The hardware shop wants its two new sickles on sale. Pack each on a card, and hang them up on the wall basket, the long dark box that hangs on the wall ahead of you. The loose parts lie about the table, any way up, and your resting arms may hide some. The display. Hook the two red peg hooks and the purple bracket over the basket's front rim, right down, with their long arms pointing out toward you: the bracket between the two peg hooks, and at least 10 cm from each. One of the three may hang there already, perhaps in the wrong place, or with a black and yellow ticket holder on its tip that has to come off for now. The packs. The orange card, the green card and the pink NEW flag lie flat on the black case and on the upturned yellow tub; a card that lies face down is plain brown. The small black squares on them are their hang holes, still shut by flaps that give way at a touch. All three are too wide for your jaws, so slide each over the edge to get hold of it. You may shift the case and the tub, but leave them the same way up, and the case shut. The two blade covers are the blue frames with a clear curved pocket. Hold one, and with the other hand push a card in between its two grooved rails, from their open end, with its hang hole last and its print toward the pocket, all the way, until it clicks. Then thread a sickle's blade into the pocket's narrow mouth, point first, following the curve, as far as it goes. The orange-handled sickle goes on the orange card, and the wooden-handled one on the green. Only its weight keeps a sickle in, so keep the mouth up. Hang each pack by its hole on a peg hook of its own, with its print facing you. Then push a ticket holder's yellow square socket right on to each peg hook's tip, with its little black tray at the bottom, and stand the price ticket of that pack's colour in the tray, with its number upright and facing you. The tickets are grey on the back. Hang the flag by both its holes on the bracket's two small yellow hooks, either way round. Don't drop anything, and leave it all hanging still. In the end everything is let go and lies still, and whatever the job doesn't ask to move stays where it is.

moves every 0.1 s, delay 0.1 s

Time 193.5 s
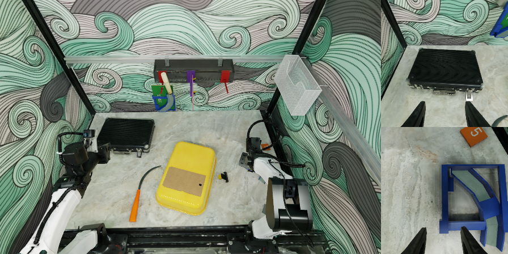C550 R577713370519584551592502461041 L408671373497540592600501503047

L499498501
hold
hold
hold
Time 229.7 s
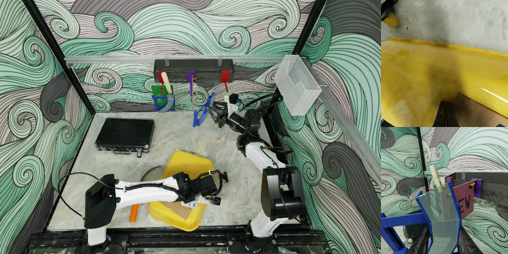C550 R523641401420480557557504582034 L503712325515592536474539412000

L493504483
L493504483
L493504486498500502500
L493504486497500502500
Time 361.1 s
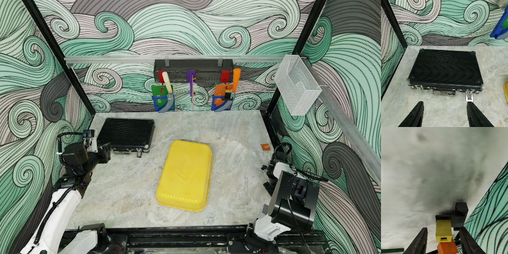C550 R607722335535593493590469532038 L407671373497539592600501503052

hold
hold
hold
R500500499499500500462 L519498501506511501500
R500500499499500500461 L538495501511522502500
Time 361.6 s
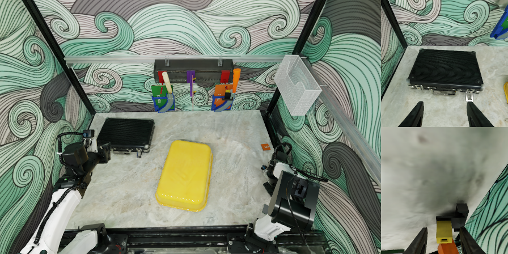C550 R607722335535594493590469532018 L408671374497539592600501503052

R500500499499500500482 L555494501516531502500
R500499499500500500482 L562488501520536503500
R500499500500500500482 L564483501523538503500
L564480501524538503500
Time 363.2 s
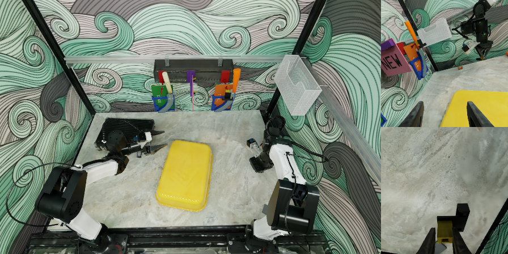C550 R574697360486596522592504538018 L480663370598490519521546414052

R421448515509494535490 L535494489517527501500
R421445510507494535490 L517500490509516501500
R420443509505493536490 L502506492502508502500
R419444510504492536490 L500506495501504502500
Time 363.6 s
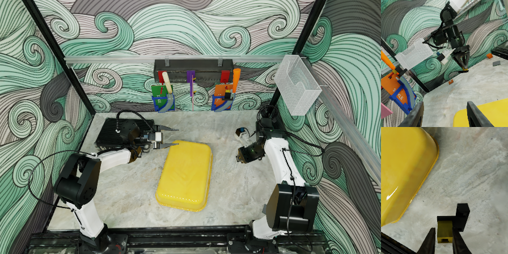C550 R553685365456586527584529546018 L488661366599489495502559419052

R418449514502492537490 L500505499
R418454517500492537490 L500505500
R418457517498491537490 L500504501
R417455517498490537490 L500503501
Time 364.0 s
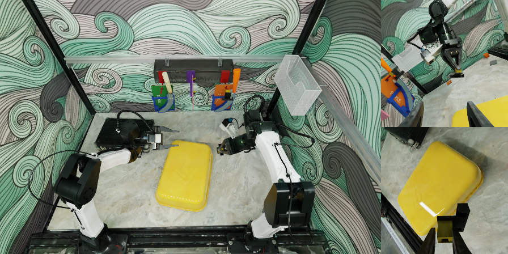C550 R529675368430568520567554551018 L488662366599490494501560420052

R416451511497487537490 L500502501
R416448506495484536490
R441457503497488528490
R466467502499493519490
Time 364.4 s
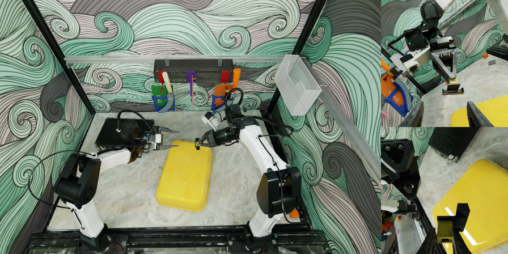C550 R508669371413548508545572553018 L488662366599491493500559419052

R486475500501497512490
R493480501503498508490
R494482501504498506490
R495484501504498506490
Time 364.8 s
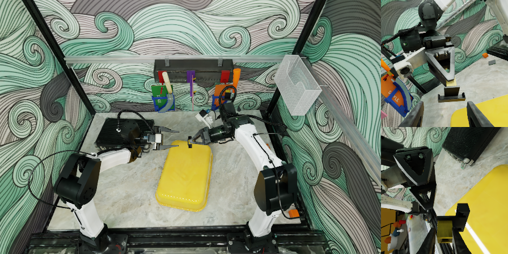C550 R502666371408540504536578552018 L488662366599491493500559419052

R496486501504499505490
R497489501503499503490
R499492500503499502490
R499494499
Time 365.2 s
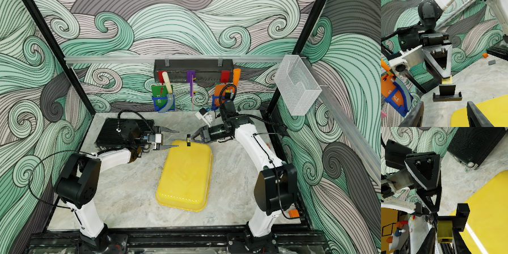C550 R501663371407536504532578554018 L488663366599491493500559419052

R500498498
hold
hold
hold
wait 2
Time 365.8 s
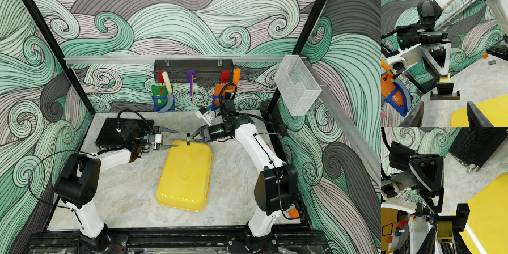C550 R501662371407535504532578555018 L488663366599491493500559419052

hold
R500502500
R500503500
R501503500
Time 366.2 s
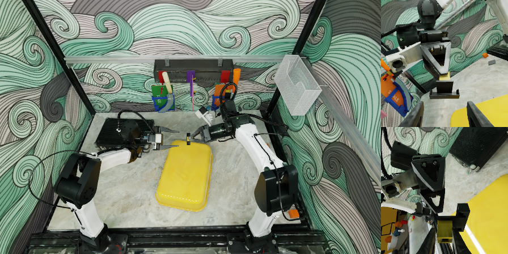C550 R501662371407535504531577556018 L488663366599491493500559419052

R501503500 L505501501500501499500
R500503500 L510502502500501498500
R500503500 L514503503499501497500
R500502500 L516501501499502497500
R501502500 L517497499500501497500
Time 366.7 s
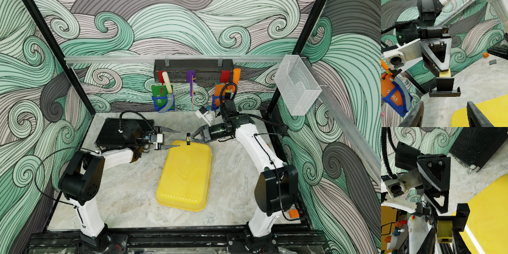C550 R501662371407535504531577556018 L490665367599489492500559419052

R500502500 L516494499
R500502500 L511493499
R500502500 L510495500
R500502500 L510497501
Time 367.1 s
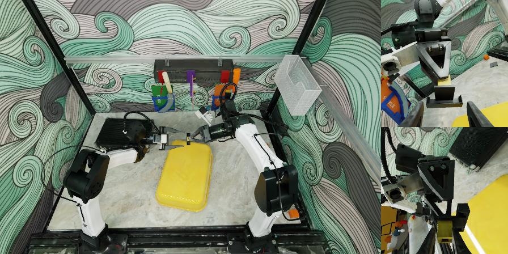C550 R501662371407535504531577556018 L494664367599488491500560420052

L511498501
L512498500
L512499500
L512500500
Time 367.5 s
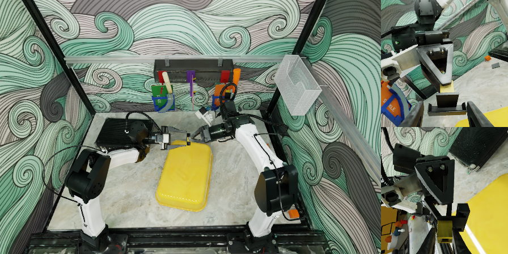C550 R501662371407535504531577555018 L496663366599487491500560420052

L509501501
L506502502
L504502502
L503502501
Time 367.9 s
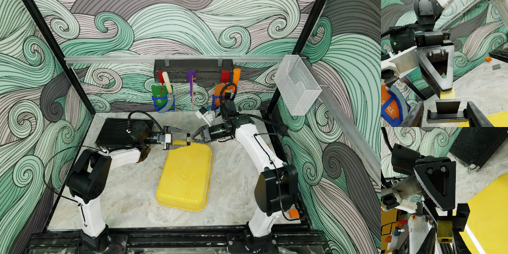C550 R501662371407535504531577555018 L498663366599487491500560420052

L503502501
L503502501
L503501501
L503501500
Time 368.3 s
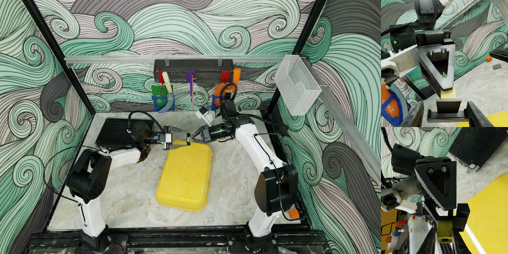C550 R501662371407536504532577555018 L498663367599487492501559419052

hold
hold
hold
hold
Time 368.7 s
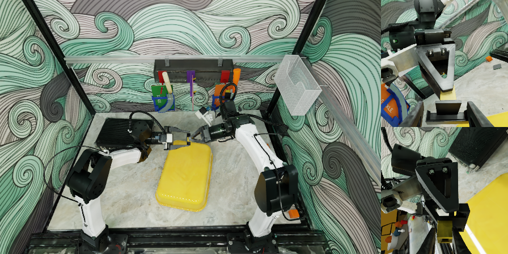C550 R501662371407536504532577555018 L499663367599488492501559419052

L499500500500500500460
L499500500500500500460
L499500499500501500461
L499500498500501500461
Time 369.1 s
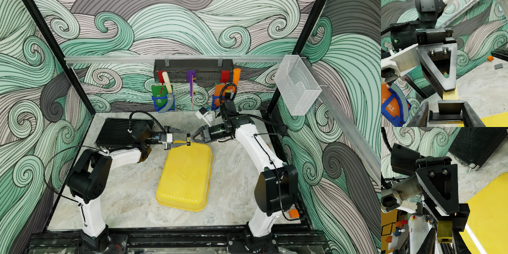C550 R501662371407536504532577555018 L499663367599487493502559419040

L499500498500501500461
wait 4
R500499501500500500521
R500499501500500500521
R500499501500500500518
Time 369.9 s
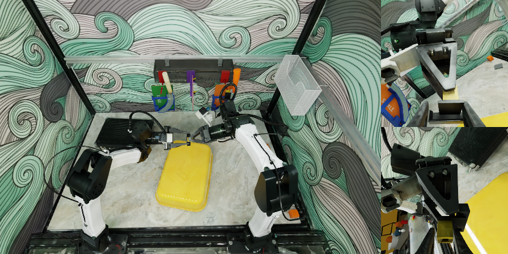C550 R501662371407536504532577555037 L499663367599488492501559419040

hold
hold
hold
hold
